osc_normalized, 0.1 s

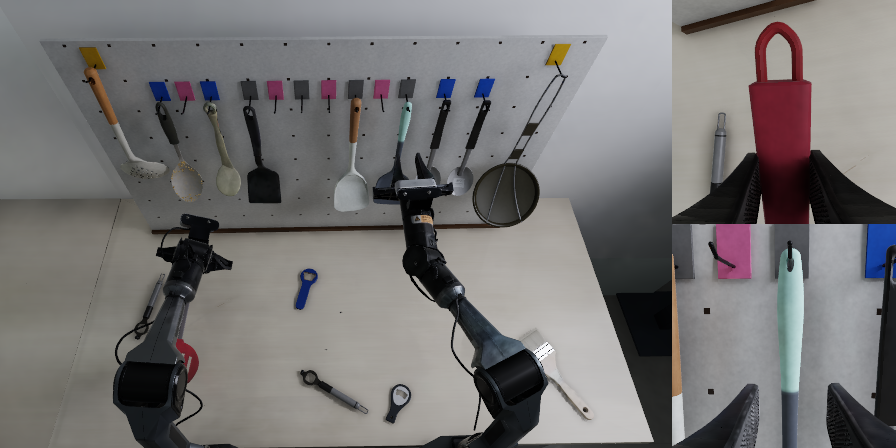R 520 -164 437, 98 4 20, 4 -100 0, 37. L 429 321 198, 44 23 -87, -9 -95 -30, 26. Camera -115 23 1181, 54 -3 -84, -4 -100 1

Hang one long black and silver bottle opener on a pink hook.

[-0.111, 0.042, -0.075, -0.013, 0.094, 0.098, 0.23, -0.016, -0.113, 0.144, -0.010, -0.127, -0.036, 1.00]
